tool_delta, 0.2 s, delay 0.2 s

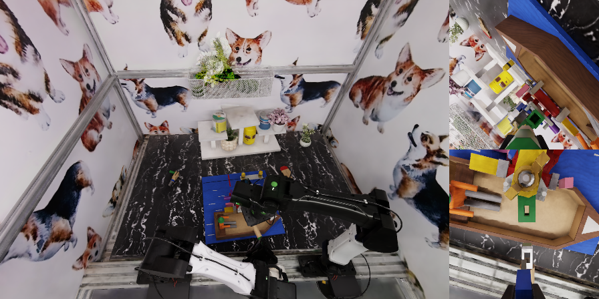R 94 677 281, -8 98 20, 93 0 36, 10. L 118 741 212, 21 49 84, -65 72 -25, 17. Camera 863, -1 75 66, 100 2 0

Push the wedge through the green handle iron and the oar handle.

R502501500499501500490 L500500500500500500483
